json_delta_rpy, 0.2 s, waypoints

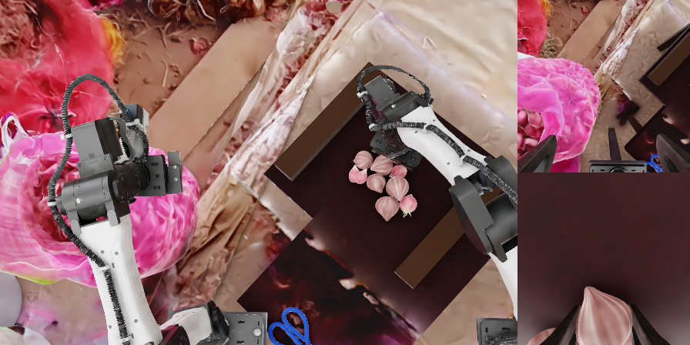R 373 -70 19, -1 0 -100, -50 -87 1, 44. L 272 360 323, 42 0 -91, 1 -100 0, 94. Camera 5 -15 1280, 25 19 -95, 3 -98 -19

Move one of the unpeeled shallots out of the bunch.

{"right": {"position": {"x": 0.0, "y": 0.0, "z": 12.4}, "rotation": {"roll": 0.0, "pitch": 0.1, "yaw": 0.0}, "grip": 0.43}, "left": {"position": {"x": -0.1, "y": 0.0, "z": 0.0}}}
